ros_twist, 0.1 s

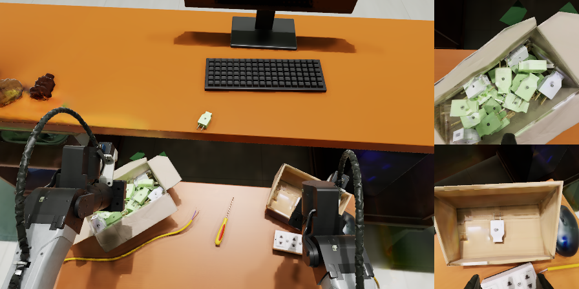R 431 -250 177, 50 -28 -82, -47 -88 1, 46. L 453 231 182, 39 0 -92, 0 -100 0, 0. Camera 250 -20 850, 46 1 -89, 4 -100 1

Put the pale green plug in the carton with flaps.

right_twist: {linear: {x: 0.000, y: 0.000, z: 0.000}, angular: {x: 0.00, y: 0.00, z: 0.00}}
right_gripper: {position: 0.047}
left_twist: {linear: {x: 0.075, y: -0.082, z: 0.031}, angular: {x: -0.05, y: -0.23, z: -0.12}}
left_gripper: {position: 0.013}
